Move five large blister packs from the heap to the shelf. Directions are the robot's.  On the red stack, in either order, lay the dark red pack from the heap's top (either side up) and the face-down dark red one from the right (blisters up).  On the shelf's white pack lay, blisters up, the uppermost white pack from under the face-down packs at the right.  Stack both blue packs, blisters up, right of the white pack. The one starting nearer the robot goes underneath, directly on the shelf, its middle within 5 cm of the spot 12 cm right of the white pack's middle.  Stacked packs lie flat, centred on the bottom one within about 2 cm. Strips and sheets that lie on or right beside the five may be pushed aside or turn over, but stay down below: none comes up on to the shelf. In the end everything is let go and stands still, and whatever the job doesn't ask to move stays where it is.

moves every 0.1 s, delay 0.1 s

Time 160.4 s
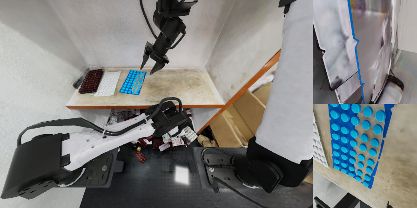C554 R488561339442581488581558498043 L551665336538552577525415546007

L497506483499509502500
L498506483499509502500
L498506482499509502500
L497507481498509502507
L496509480498509503500
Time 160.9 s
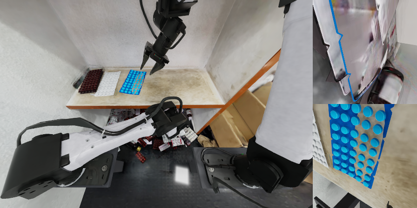C554 R488561339442581488581558498043 L551664334543550575527414542005

L495511479497509503500
L500500500500500500507
L500500500500500500500
hold
L498503498499501500507
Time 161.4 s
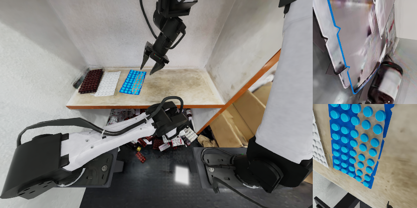C554 R488561339442581488581558498043 L551664333545550575528413541001

L497505496
L496505496
L496505496
L496507496498499501522
L495508496496497501522
L495509496495495502511
L496507497495493501500
